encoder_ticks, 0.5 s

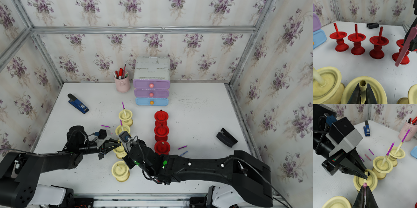R joints 71 82 44 10 23 10, 197 68 172, 64 65 -42, 72 -69 3, 4. L joints -9 79 18 33 62 27, 242 115 104, 26 -93 -25, -96 -27 1, 9. Camera -139 -54 861, 63 -1 -77, -1 -100 1
2853,2978,2552,2167,2306,2158,4,1941,2946,2250,2428,2748,2353,9

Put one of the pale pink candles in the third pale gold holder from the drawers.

2849,2974,2546,2209,2303,2157,0,1941,2946,2250,2428,2749,2354,4
